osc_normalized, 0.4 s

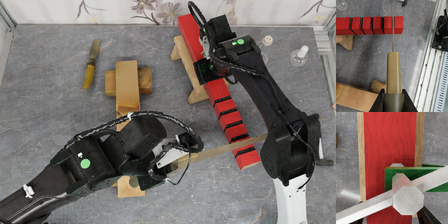R 488 -118 129, 32 11 -94, 34 -94 0, 73. L 177 0 265, 19 -56 -81, -95 -31 0, 25. Camera -1 -1 958, 40 1 -92, 1 -100 -1

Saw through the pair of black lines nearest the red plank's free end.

[-0.017, -0.008, -0.020, -0.007, 0.024, 0.003, 0.39, 0.087, -0.285, -0.113, -0.018, 0.006, -0.030, 1.00]
